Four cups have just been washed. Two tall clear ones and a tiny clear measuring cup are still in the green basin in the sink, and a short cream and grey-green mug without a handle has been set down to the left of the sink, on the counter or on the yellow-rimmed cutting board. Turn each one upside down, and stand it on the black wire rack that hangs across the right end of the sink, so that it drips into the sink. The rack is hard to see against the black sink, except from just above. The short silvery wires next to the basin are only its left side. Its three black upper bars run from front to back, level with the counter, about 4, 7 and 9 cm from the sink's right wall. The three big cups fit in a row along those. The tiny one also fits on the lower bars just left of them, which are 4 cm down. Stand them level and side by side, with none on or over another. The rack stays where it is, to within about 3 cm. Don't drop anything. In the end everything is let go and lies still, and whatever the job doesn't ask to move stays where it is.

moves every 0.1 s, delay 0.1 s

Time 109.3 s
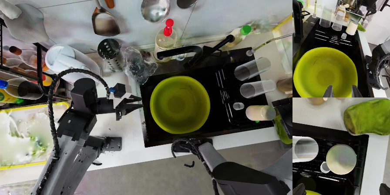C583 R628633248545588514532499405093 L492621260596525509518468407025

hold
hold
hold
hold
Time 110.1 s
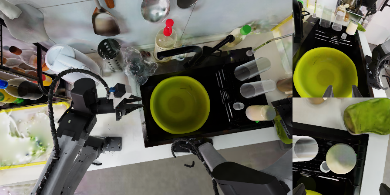C583 R628633248544589514532499405093 L492621260596525509518468407025

hold
hold
hold
hold
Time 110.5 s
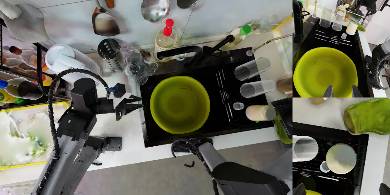C583 R628633248544589514532499405093 L492621260596525509518468407025

done
